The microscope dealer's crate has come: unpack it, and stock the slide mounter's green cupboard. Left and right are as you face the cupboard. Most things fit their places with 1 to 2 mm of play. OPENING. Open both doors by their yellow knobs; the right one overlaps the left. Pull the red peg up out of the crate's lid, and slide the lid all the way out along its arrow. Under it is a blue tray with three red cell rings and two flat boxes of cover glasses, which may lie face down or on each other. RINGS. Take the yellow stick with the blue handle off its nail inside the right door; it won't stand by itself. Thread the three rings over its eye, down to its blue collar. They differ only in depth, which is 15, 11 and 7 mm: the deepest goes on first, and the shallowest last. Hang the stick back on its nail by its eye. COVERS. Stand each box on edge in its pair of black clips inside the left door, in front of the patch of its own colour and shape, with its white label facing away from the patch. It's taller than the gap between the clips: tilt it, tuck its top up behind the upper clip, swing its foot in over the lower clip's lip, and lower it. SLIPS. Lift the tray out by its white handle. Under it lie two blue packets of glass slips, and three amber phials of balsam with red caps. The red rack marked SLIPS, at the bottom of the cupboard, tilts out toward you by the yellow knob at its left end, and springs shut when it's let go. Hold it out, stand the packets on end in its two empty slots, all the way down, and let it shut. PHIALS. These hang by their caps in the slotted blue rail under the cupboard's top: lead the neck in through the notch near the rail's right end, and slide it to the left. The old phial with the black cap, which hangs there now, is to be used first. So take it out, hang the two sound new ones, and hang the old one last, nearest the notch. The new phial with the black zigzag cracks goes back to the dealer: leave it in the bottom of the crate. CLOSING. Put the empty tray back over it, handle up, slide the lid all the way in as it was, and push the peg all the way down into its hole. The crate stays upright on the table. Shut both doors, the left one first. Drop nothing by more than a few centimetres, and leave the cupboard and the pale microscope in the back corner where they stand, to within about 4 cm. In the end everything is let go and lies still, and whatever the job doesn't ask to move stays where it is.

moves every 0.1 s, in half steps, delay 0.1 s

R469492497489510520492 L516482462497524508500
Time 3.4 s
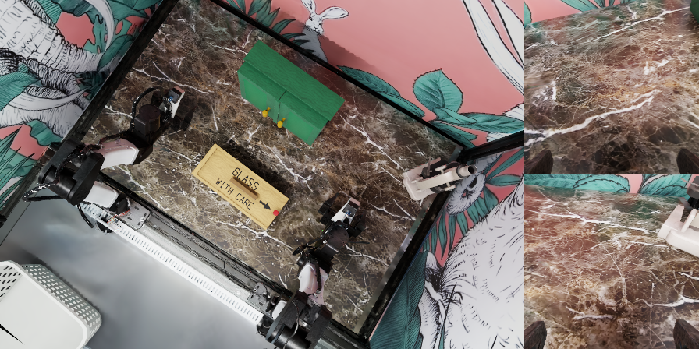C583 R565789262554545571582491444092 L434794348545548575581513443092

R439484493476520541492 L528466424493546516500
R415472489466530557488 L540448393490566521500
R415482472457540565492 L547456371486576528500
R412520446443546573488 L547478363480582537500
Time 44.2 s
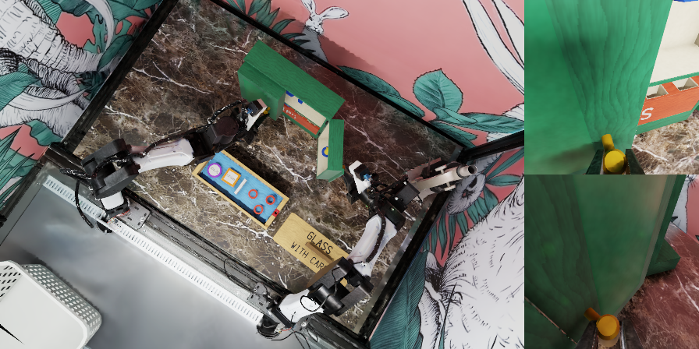C583 R557773287445540573580502559016 L502773330575536555559498420016

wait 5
L497500503
hold
hold
L482500496500504500500
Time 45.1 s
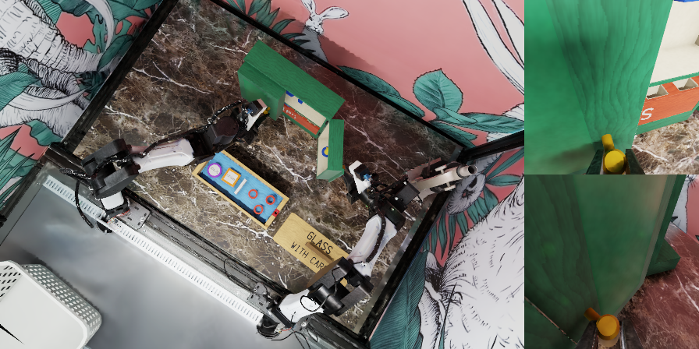C583 R557773287445540573580502559016 L502773330575536555560497420016

L466502489500510500500
L439502484500518500500
L415502480500524503500
L401502486499528504500
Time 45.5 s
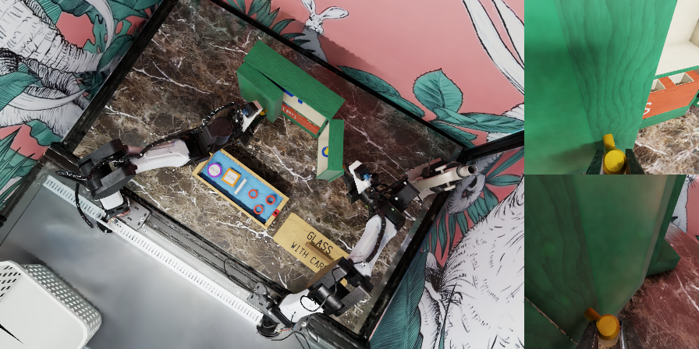C583 R557773287445540573580502559016 L496774328579535551555497416016

L398502497499528504500
L421500503500522503500
L418500514500520503500
L412500525500520503500
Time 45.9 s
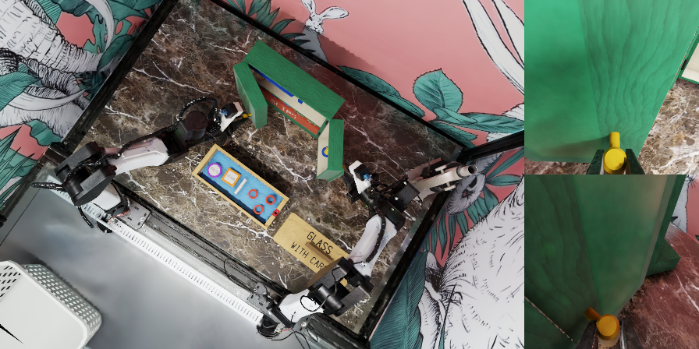C583 R557773287445540573580502559016 L485774327584536540544497410016

L419500524500516503500
L417500538500514503500
L415500548503514503500
L422500547503510503500
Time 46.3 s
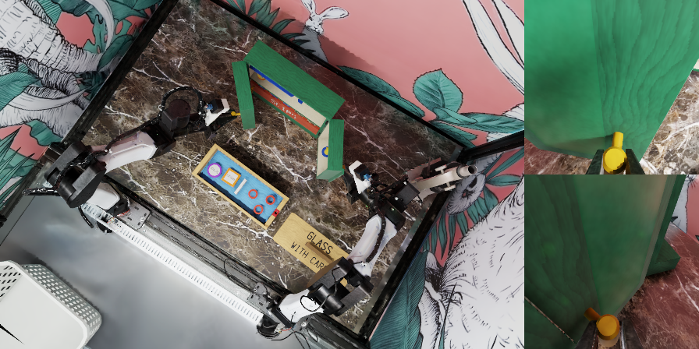C583 R557773287445540573580502559016 L476774329589536527530496405016

L421500562503508503500
L424498573503508503500
L436498566501506504500
L449498573501510504500
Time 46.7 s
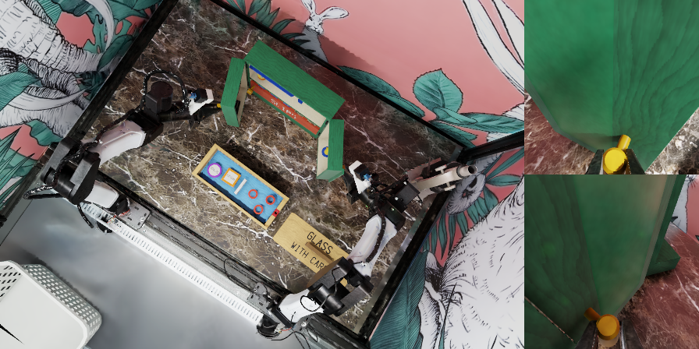C583 R557773287445540573580502559016 L464774338592535518521495402016

L456496578504516504500
L460496576504510504500
L465496592507506504518
L472496599511508506517
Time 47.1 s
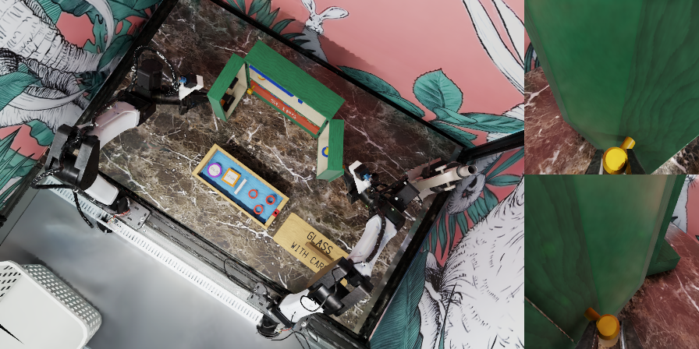C583 R557773287445540573580502559016 L460774345593535507511491401020

L483496582514510503510
L483490525510516501500
L476492470503520500500
L465488459496518499500
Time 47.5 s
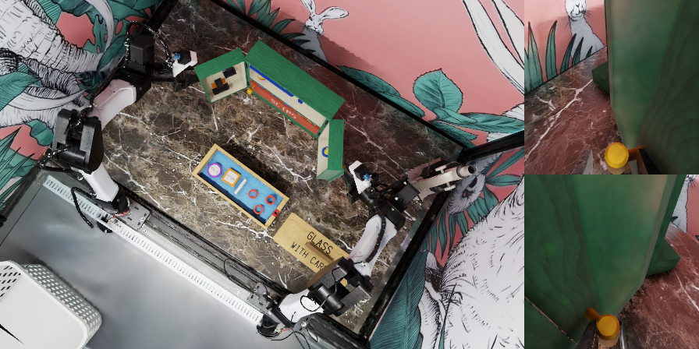C583 R557773287445540573580502559016 L455773361592538513515498401033

L472480463499516496500
L475470463499516493500
L482460462501516490500
L483456463503516489500
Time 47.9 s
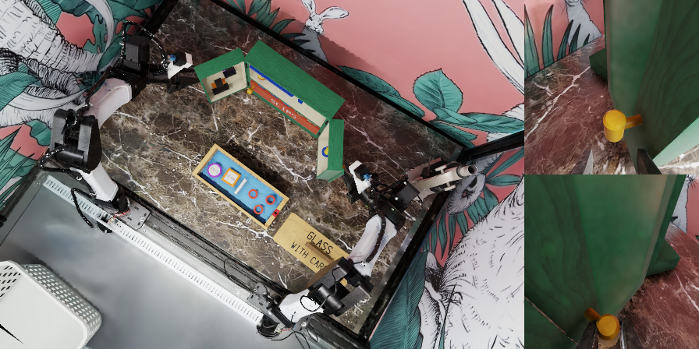C583 R557773287445540573580502559016 L450776360590541511514496401033

L483456466503516489500
L484460465501516490500
L484460465501516490500
L486458466501516490500
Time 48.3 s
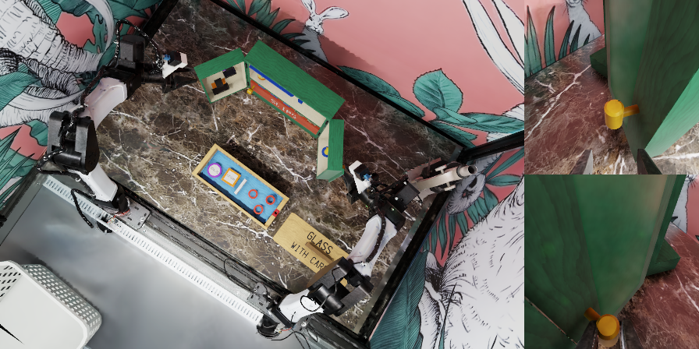C583 R557773287445540573580502559016 L447774360590541511514496401033

L492458466503514489500
L497462466503514489500
L500464466501514487500
L501468465500514489500
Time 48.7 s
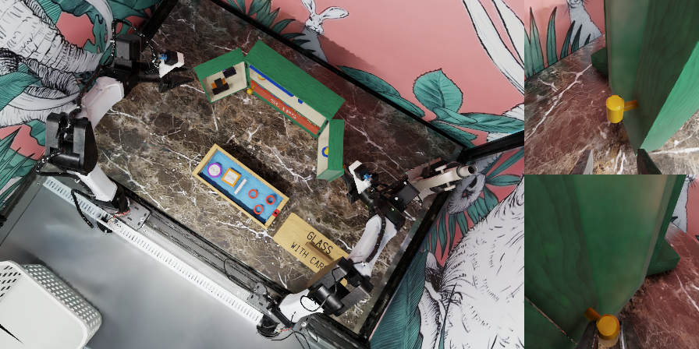C583 R557773287445540573580502559016 L445773360590541511514497401033

L501470465500514489500
L501470467500514489500
L501474470500512489500
L501484476497510492500
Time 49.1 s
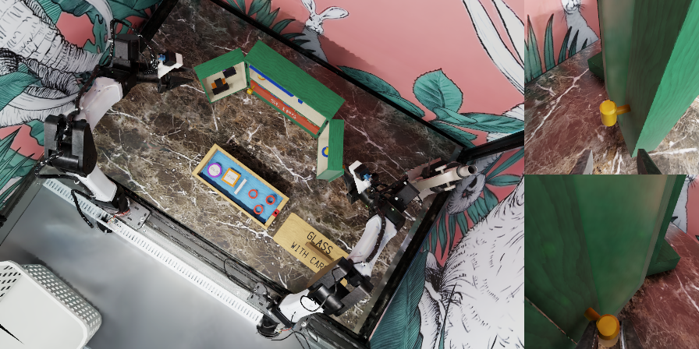C583 R557773287445540573580502559016 L445770358592539509511498401033

L503496483497506494500
L501504490
L500504494
hold
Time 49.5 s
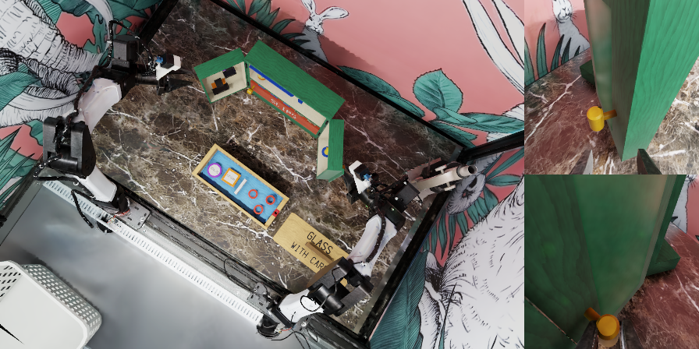C583 R557773287445540573580502559016 L445769356593536506507497400033

hold
hold
L511496463500476503500
L524490425499450504500
L534480401499428504500
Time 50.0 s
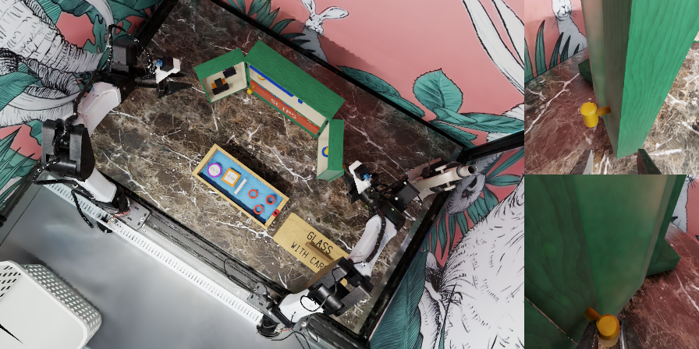C583 R557773287445540573580502559016 L445771350592538509511495401033

L543458421506416503500
L557456486507412499495
L569468533503410497495
L559482591500422497492
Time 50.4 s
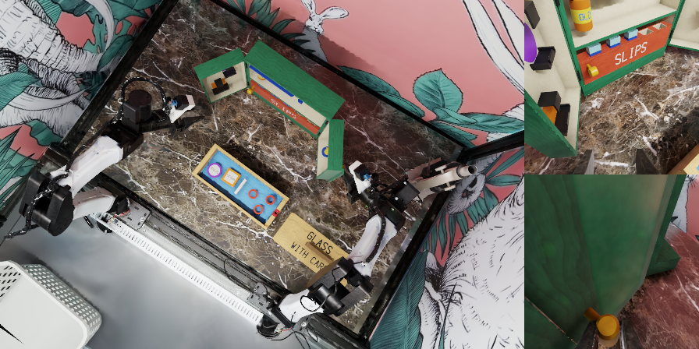C583 R557773287445540573580502559016 L456767329586541531535498406030

L539488622500436497492
L503476639503446494492
L481472626507458493492
L473476609507466493492
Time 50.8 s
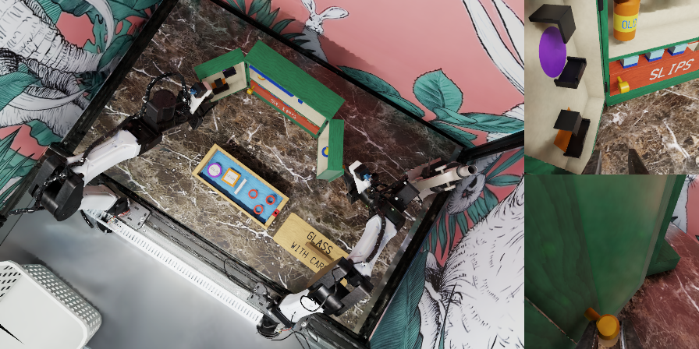C583 R557773287445540573580502559016 L462767343574544551558496419017

L477482602507472496492
L489484602507474496494
L496484603507474496495
L504484603507474496495
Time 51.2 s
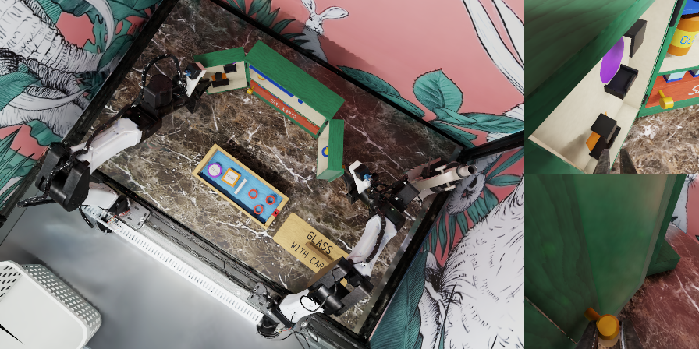C583 R557773287445540573580502559016 L459767354569544557565496424007

L508484602507474496495
L514484596507476496500
L515488589504476496500
L515492578503478497500
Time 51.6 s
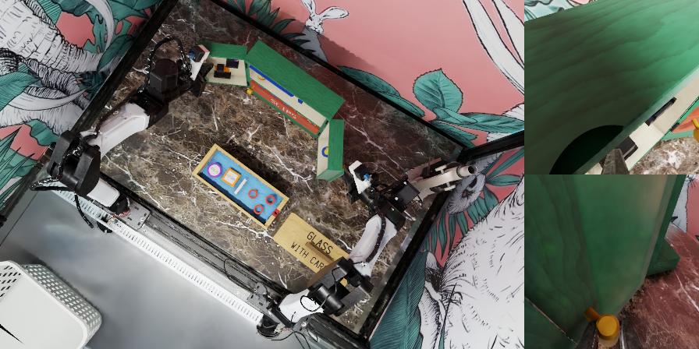C583 R557773287445540573580502559016 L462766367565542563571497429000

L514496568503478497506
L513500561501478499500
L514502557501478499500
L508502545500482500500
